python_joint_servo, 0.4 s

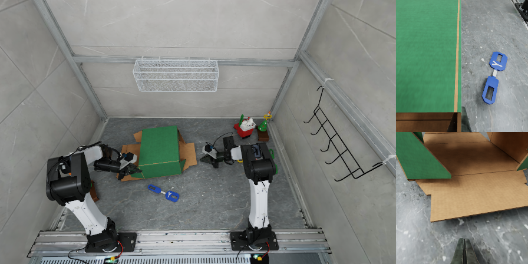R joints 9 126 68 -4 -61 -59, 399 -91 12, 8 90 -42, 100 -9 0, 0. L joints 14 106 62 -64 60 106, 291 227 88, 5 -88 -48, -99 -10 7, 2. Camera -124 -42 876, 65 -2 -76, -1 -100 2
right.servo_j([0.155, 2.200, 1.187, -0.070, -1.071, -1.030])
right.gripper.move(0.000)
left.servo_j([0.243, 1.858, 1.090, -1.113, 1.041, 1.857])
left.gripper.move(0.002)

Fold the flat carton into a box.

right.servo_j([0.210, 2.205, 1.173, -0.009, -1.056, -0.984])
left.servo_j([0.242, 1.847, 1.091, -1.103, 1.047, 1.860])
left.gripper.move(0.000)
